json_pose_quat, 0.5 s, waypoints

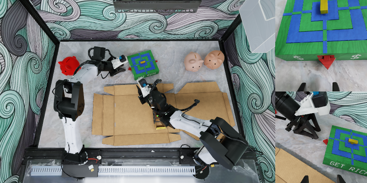R 357 -5 138, 81 47 -34, 53 -84 10, 33. L 512 105 45, 32 -68 -66, -94 -34 -11, 30. Camera 39 10 893, 35 0 -94, 0 -100 0
{"right": {"position": [0.357, -0.005, 0.138], "rotation": [0.117, -0.779, -0.255, -0.560], "gripper": 0.033}, "left": {"position": [0.512, 0.105, 0.045], "rotation": [0.195, 0.733, -0.541, 0.363], "gripper": 0.030}}

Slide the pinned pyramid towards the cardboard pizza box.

{"right": {"position": [0.231, -0.019, 0.165], "rotation": [-0.016, -0.734, -0.458, -0.501], "gripper": 0.034}, "left": {"position": [0.528, 0.045, 0.094], "rotation": [0.269, 0.724, -0.513, 0.373], "gripper": 0.034}}
